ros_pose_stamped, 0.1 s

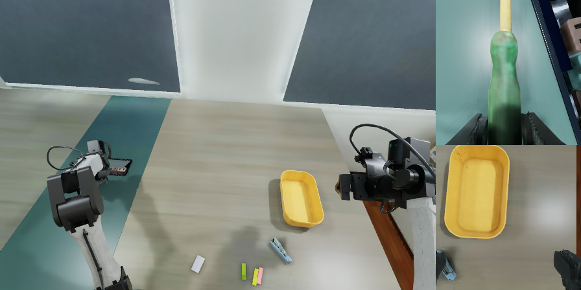R 277 -353 314, 50 -2 -87, 2 -100 3, 81. L 408 585 40, 15 52 -84, 96 -27 0, 22. Camera -80 39 838, 69 2 -73, 7 -100 3
right_pose: {position: {x: 0.2774, y: -0.3535, z: 0.3138}, orientation: {x: 0.966, y: 0.012, z: 0.258, w: 0.014}}
right_gripper: {position: 0.0812}
left_pose: {position: {x: 0.4081, y: 0.5850, z: 0.0400}, orientation: {x: -0.765, y: -0.578, z: -0.226, w: 0.171}}
left_gripper: {position: 0.0218}

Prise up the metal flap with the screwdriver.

left_pose: {position: {x: 0.4083, y: 0.5856, z: 0.0254}, orientation: {x: -0.754, y: -0.588, z: -0.227, w: 0.187}}
left_gripper: {position: 0.0000}
